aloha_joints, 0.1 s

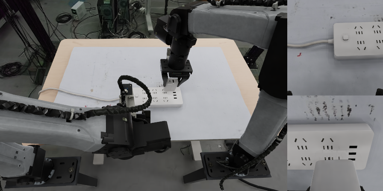R joints 32 109 88 -75 -6 33, 273 -117 100, -14 3 -99, -2 -100 -3, 48. L joints -84 93 55 -45 -49 -80, 155 41 101, 76 0 -65, -1 -100 -1, 91. Camera -72 10 559, 54 -4 -84, -4 -100 2
[-1.471, 1.624, 0.958, -0.793, -0.853, -1.400, 0.97, 0.565, 1.911, 1.543, -1.304, -0.100, 0.583, 0.52]

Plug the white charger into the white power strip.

[-1.471, 1.622, 0.955, -0.784, -0.852, -1.397, 0.98, 0.571, 1.938, 1.565, -1.305, -0.105, 0.587, 0.04]
